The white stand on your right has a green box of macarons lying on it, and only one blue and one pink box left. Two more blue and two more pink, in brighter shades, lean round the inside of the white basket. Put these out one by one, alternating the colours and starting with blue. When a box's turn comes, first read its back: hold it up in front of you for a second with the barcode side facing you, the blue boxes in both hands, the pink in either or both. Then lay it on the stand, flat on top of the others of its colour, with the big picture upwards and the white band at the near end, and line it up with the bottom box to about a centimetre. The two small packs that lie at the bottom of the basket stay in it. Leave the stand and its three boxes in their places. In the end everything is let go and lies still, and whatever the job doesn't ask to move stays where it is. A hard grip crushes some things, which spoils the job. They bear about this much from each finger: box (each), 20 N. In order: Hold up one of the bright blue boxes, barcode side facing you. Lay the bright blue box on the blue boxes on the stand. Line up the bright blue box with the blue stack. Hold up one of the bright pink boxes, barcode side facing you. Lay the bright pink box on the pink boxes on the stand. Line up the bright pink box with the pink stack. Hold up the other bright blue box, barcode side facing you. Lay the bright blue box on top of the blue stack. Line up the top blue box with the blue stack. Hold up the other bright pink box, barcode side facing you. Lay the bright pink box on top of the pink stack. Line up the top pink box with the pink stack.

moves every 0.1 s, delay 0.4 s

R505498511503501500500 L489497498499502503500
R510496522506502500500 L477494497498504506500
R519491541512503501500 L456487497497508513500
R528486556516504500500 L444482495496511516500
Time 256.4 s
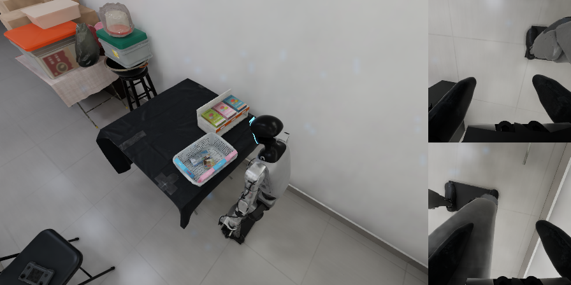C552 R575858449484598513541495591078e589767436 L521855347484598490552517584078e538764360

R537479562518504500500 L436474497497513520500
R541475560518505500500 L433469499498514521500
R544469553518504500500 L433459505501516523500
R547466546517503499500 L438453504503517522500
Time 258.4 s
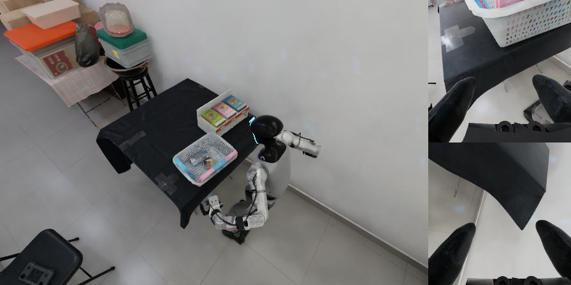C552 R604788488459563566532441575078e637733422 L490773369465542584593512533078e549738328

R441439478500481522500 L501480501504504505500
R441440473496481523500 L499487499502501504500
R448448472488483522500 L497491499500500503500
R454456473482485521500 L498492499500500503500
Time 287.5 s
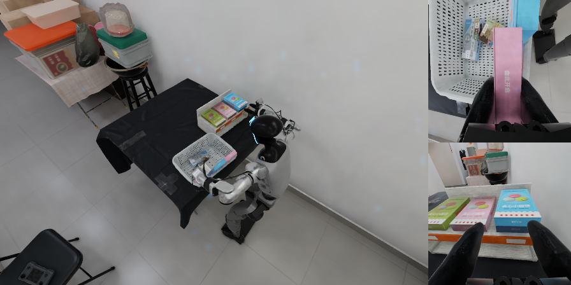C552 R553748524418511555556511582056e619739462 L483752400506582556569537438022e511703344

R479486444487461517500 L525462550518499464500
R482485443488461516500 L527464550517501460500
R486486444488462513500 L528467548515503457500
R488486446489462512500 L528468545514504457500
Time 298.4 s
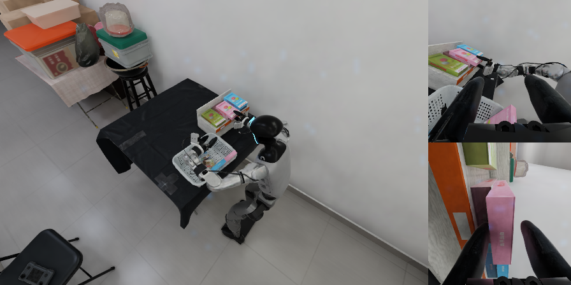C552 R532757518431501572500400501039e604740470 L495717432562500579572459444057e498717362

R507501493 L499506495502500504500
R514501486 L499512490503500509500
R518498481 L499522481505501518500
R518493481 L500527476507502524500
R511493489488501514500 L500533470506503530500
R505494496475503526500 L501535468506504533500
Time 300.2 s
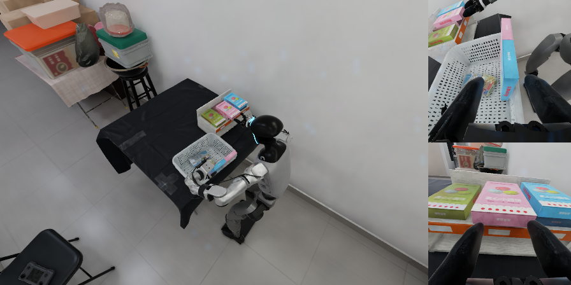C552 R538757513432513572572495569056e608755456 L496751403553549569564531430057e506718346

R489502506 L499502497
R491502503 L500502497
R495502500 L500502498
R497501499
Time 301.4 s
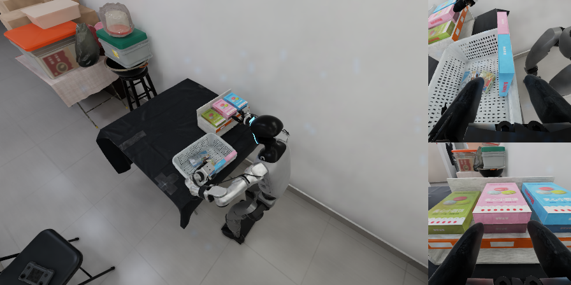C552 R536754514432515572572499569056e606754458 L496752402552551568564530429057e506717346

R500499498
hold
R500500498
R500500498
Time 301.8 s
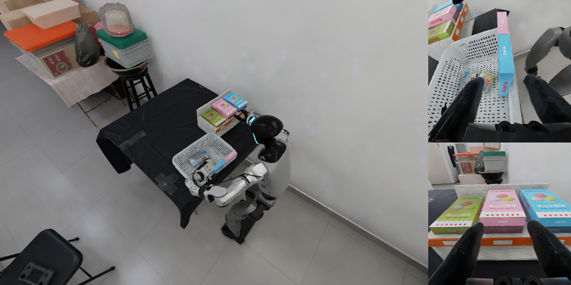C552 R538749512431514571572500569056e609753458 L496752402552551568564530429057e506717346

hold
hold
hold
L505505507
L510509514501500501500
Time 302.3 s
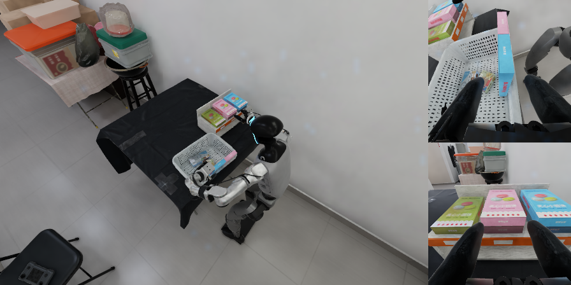C552 R538749511431514571572500569056e609753458 L496752402552551568564530429057e506717346

L515514521501500500495
L518517524501499500495
L517516523500499500491
L515513520500500501491
L511510515500500500491
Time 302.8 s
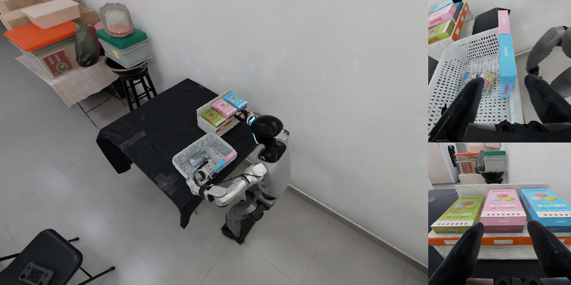C552 R538749511431514571572500570056e610753458 L498754405551551569564532430056e506718346

L508506511501500500491
L504502507501500500491
L503500504501501500491
L502499503501501500491
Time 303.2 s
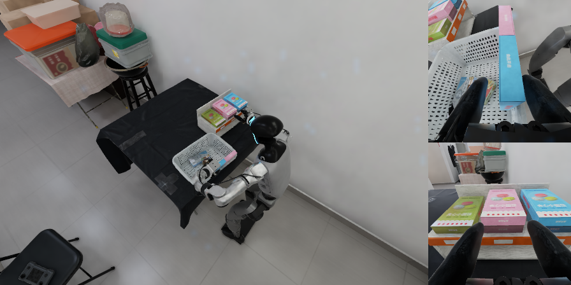C552 R538749511431514571572500570056e610753458 L503760412550551570565531431044e506720347

L502499503501501500491
L501498503501501500491
L501498503501501500491
L501499501500500500491
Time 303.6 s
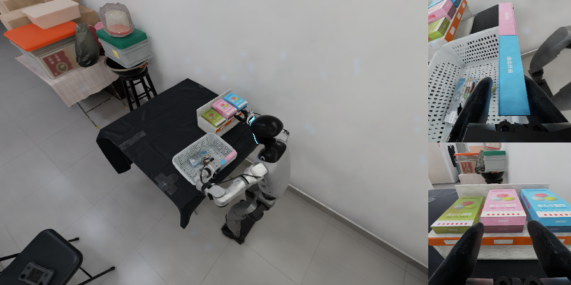C552 R538749511431514571572500570056e610753458 L504761413549551570565531431031e506721347

L501499501500500500491
L500499501501500500495
L499499500500500500495
L499499500500500500495
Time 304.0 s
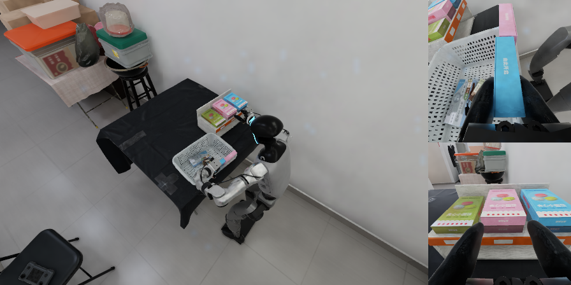C552 R538749511431514571572500570056e610753458 L504761413550551570565531431023e505721348

L500499500500500500506
hold
hold
R496499496498494502500 L498489498500500502500
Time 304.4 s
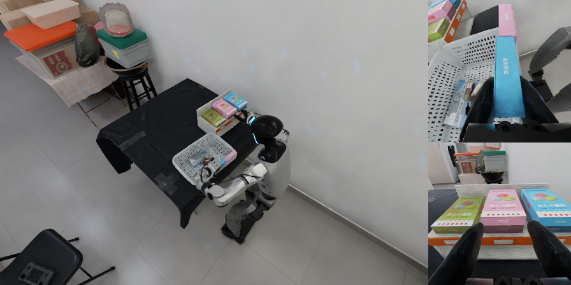C552 R538749511431514571572500570056e610753458 L504760414550551570565531431023e505721347

R492498492497488503500 L496478497499499504500
R487495484494479506500 L489461500499495505500
R484493479492473507500 L484451505501491504500
R484490473490467510500 L484448515506487496500
R486488470489465511500 L487449523510485489500
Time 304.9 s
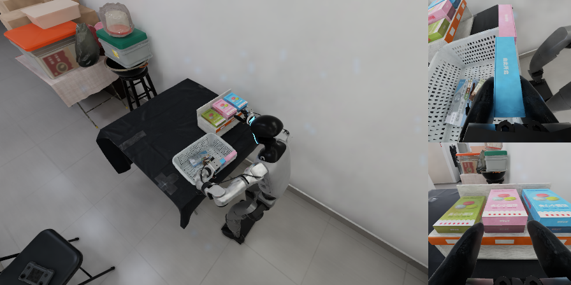C552 R537749510427515567567502574056e610752458 L503758413548553569564533430023e506718347

R491487467488464512500 L493453531514487478500
R494486465487464513500 L496456534516489472500
R498483464486464514500 L502461538517494465500
R501482464486465514500 L504463538516496462500
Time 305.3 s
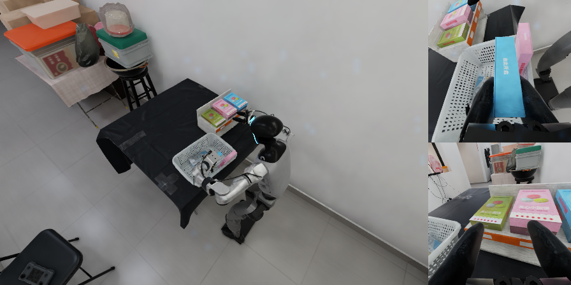C552 R531747501407512534535515592056e612749460 L498741417539549577573535441023e507711346

R505483463486465514500 L508466538514500459500
R508484464485466513500 L509468536512502458500
R510485467486468512500 L509471534510505459500
R512486469487469511500 L509474531508507461500e493529531
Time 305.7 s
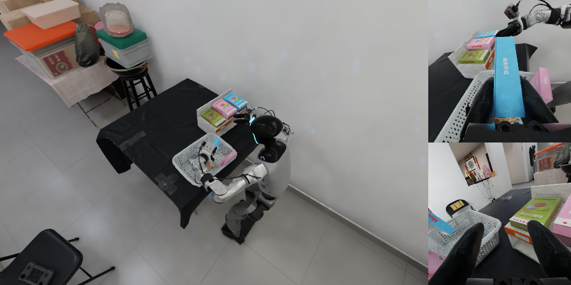C552 R530742488401499490490531595056e610747463 L499727430545518588587514452023e504716351

R511488475489474510500 L508479525505507468500e496525527
R510491480490478508500 L507481520504507475500
R507493486493485506500 L504486512502504483500
R505494490494489504500 L504489509502504488500
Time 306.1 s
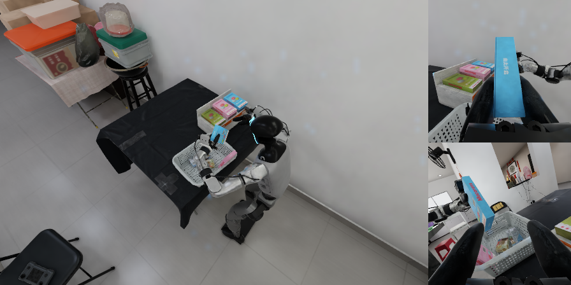C552 R532736476413481454450539577056e607746466 L502718443549483586583478449023e500725360

R503496495496494502500 L503492504502502494500
R502496499497497502500 L503493502502502497500e501507506
R501497501 L502495500e501506504
R500497501 L502496500
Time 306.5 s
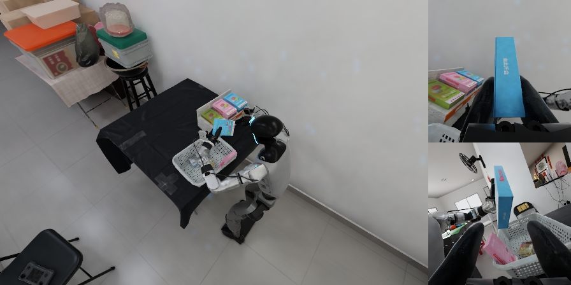C552 R535734470426471439433540562056e603746467 L504714448547469583572459444023e499731367

R500497501 L500498500
R500497501 L501498500
R500497501 L501498500
L502498500
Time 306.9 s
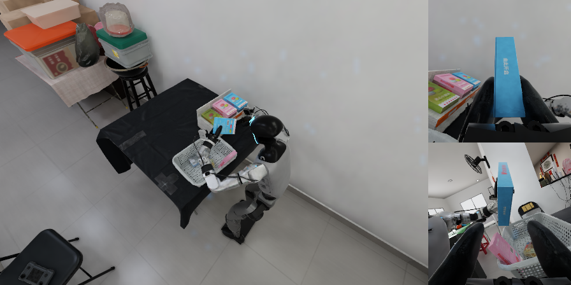C552 R536734469428470437431541560056e603746467 L504713449547467582570458442023e499732368

L502499500
hold
hold
R492497493
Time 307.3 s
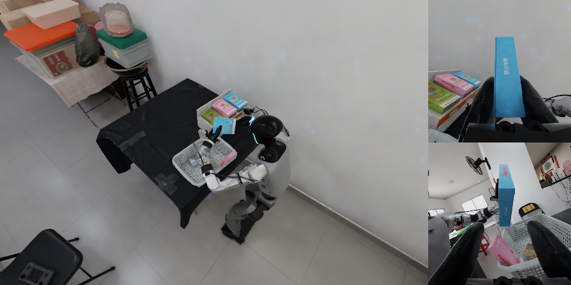C552 R535733470428469438430541559056e603746467 L504713449547467582570458442023e499733368

R485495487
R478492479499500499495
R475491477499500499495
R477492478499500499491
R480493481500500499491
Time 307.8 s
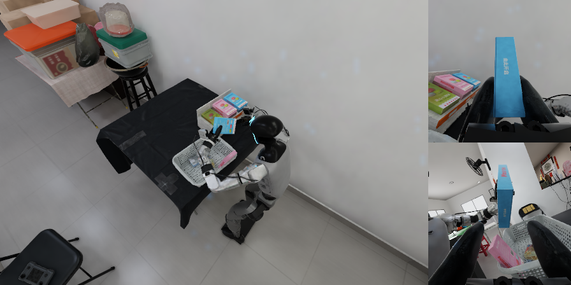C552 R533733468428468438430541559056e601747467 L505712449548467581570459442023e499733368

R486496486500500499491
R490497489500500499491
R494499494500500500491
R497499496501500500491
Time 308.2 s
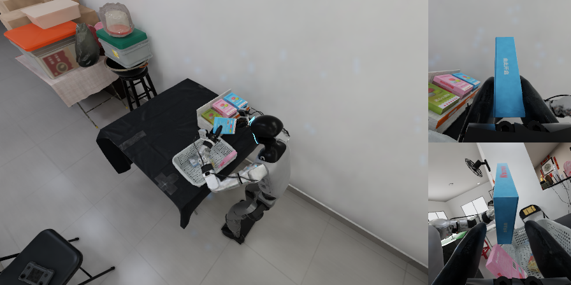C552 R525730461428468439431542559046e598749467 L505712449548467581570459442023e499733368

R499500498501500500491
R499501499501500500491
R500501499501500500491
R500501499501500500491
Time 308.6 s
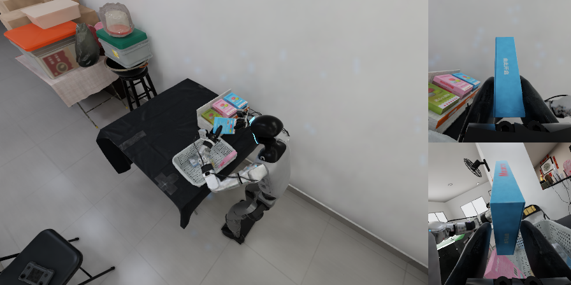C552 R523729459428467439431543559034e596750466 L505712449548467581570459442023e499733368

R500500499501500500491
R500501499501500500495
R500501499501500500495
R500501499500500499495
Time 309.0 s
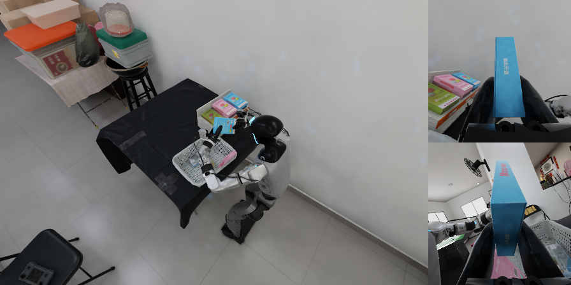C552 R523729459428468439431542559024e596750466 L505712449548467581570459442023e499733368

R500500500500500499506
hold
hold
hold
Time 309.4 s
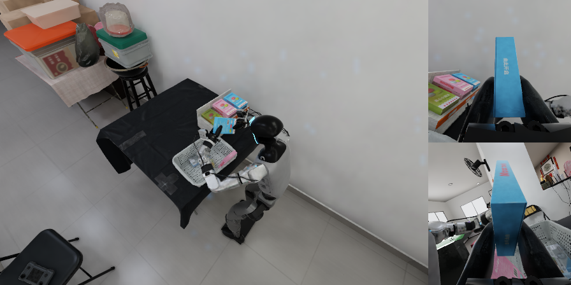C552 R523729459428467439431542559024e596750466 L505712449548466581570459442023e499733368

hold
hold
hold
hold
hold
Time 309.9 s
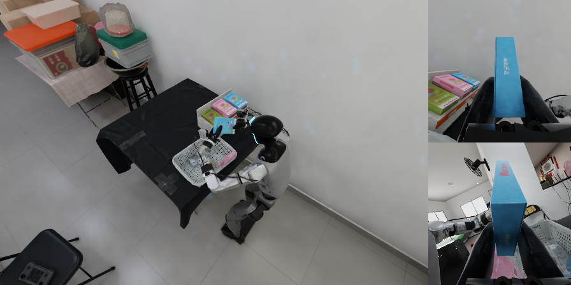C552 R523729459428468439431542559024e596750467 L505712449548466581570459442023e499733368

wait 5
L499500500500500500525
L500499500500500500525
L500500500500501500516
hold
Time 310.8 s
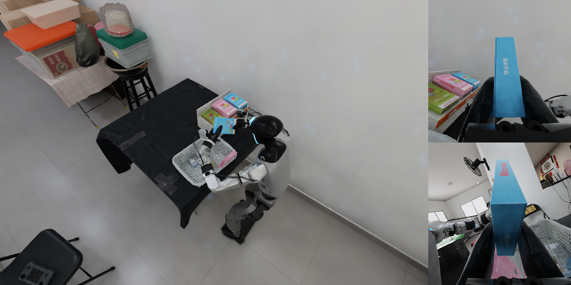C552 R523729459428468439431542559024e596750467 L505712449548467581570459442023e499733368

hold
hold
hold
L495504492500500501511
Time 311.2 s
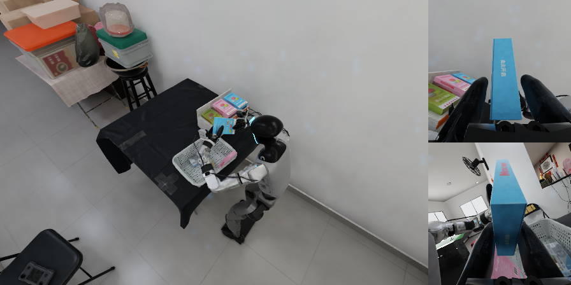C552 R523729459427469439432543559024e596750467 L505712449548466581570459442046e499733368

L490507483500500501511
L485511476499499500506
L482510473
R500501509504505500500 L484509475e506507487
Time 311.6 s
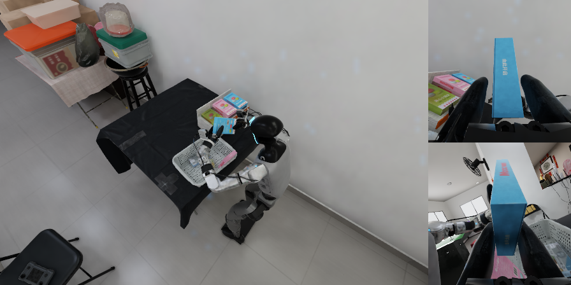C552 R523729459427469439432543559024e596750467 L505712448548466581569459441051e499732367

R499503517509511499500 L485508478e506509491
R499505534518521497500 L489505483
R499506545523528495500 L491502487
R500505552529531493500 L495502493
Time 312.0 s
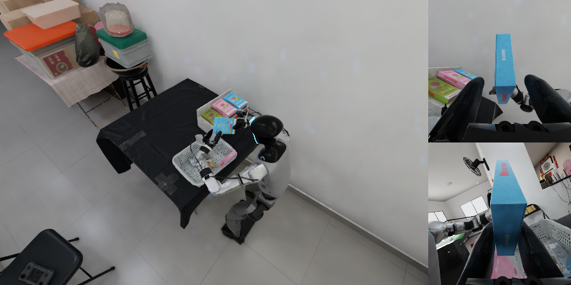C552 R523729459427469439432542560024e597749467 L499716440548467581569458442057e500732363

R501505554531532492500 L497502496
R503506556533532490500 L498502498
R504506556534532490500 L498502498
R507506556535531489500 L498502499e502506501
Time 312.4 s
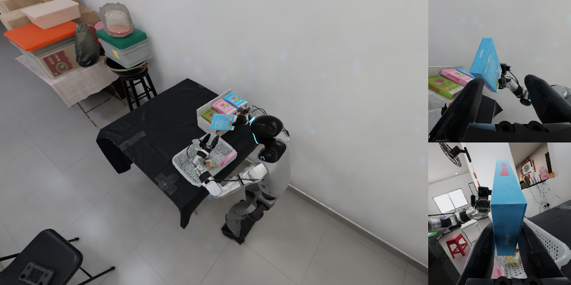C552 R523731472411486456454528584024e601746468 L497718436548466581570459441057e502734361

R509505556535530488500 L498502499e502507501
R512505556535530487500 L499500499
R515505556536530486500
R519506555536529485500
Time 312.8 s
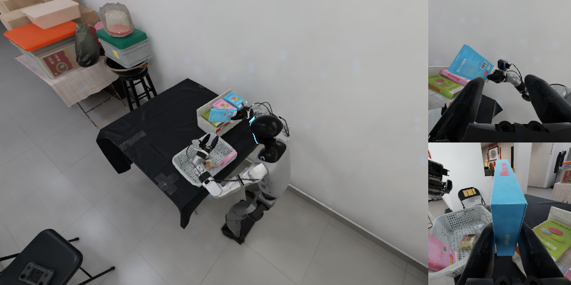C552 R524734490401510489488495599024e606740470 L497718435548466581569458441057e502734361

R522506554536528485500
R526506553537527484500
R529506551537527483500
R534506548538526480500
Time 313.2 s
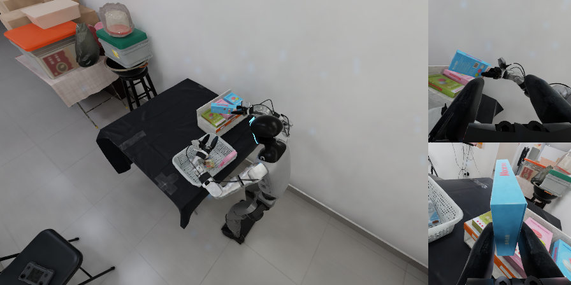C552 R528736507407523528516456588024e609736470 L496718435548467582570458442057e502735361

R538507546538526479500
R540507541536523478500
R540506537534520477500
R535503529528516479500 Le501505503
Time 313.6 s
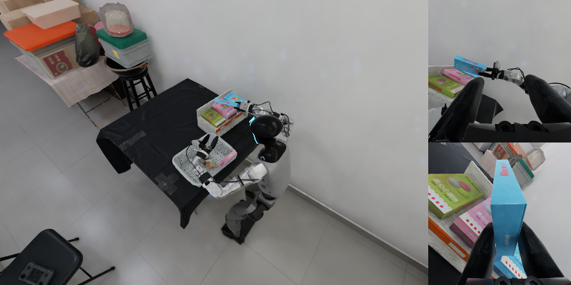C552 R536740523424520562525422557024e610733471 L496718435548467581570458442057e502735361

R530501523524513482500 Le501505503
R522497515518509488500
R517494511515506491500
R510493507510504495500
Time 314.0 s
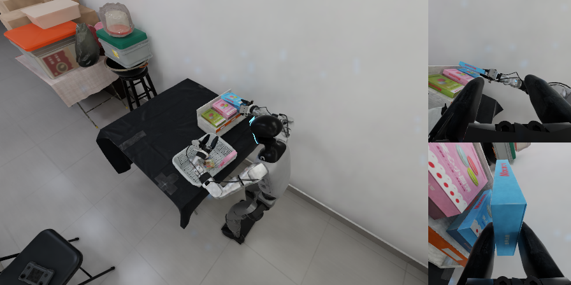C552 R548744535445511583511403520024e610732471 L496718435548466581570458442057e502736361

R508494505507503497500
R506493504505502498500
R504493504505502499500
R504493504504501499500
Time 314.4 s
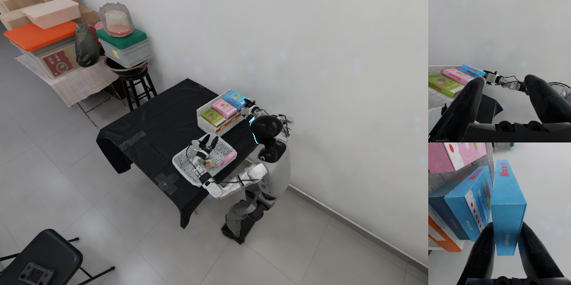C552 R552745538451505587501400506024e610732471 L496718435548467581570458442057e503737361

R504493503504502499500
R503494502503501500500
R502494502
R500497501
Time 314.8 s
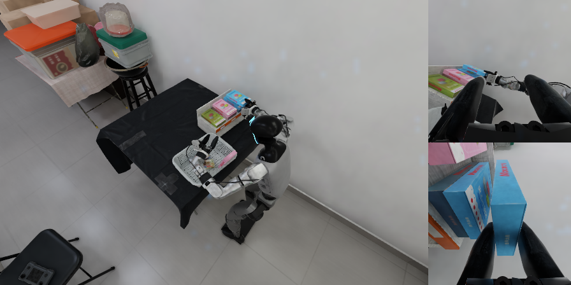C552 R553745538452504588500400505024e610732471 L496718435548467581570458442057e503737361

hold
hold
hold
hold
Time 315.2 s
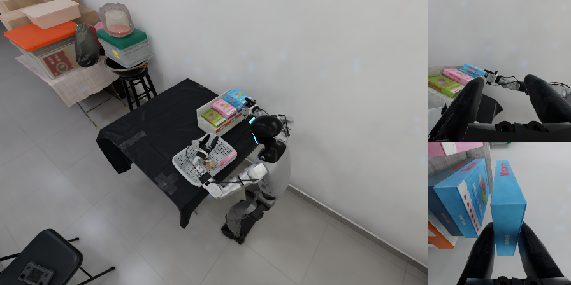C552 R553743539452502588500400502024e610732471 L496718435548467581570458442057e503737361

R500507499
R500515499
R500520499500501499500
R500522499
R499516498
R500512499
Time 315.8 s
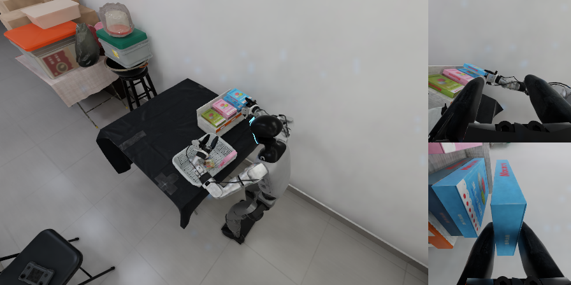C552 R554745539453501588501400501024e610733471 L496718435548467581570458442057e503737361

R498506498500500500516
R498504499499500500516
R498503499499500500511
R499504498
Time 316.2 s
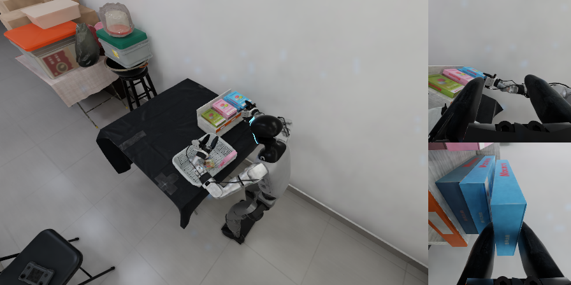C552 R554750539454501589500400501024e609736470 L496718435548467581570458442057e503737361

R499505499
R499505499
R499504499
R500503499
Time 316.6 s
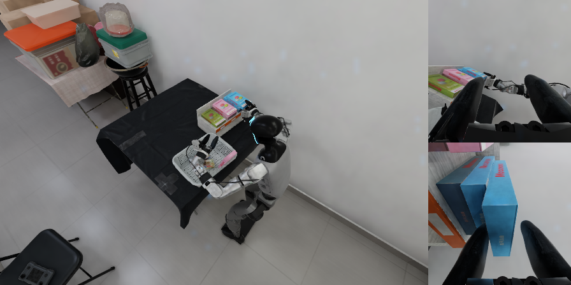C552 R554750539454500589500400500039e609737470 L496718435548467581570458442057e503737361

R500502499
hold
hold
hold
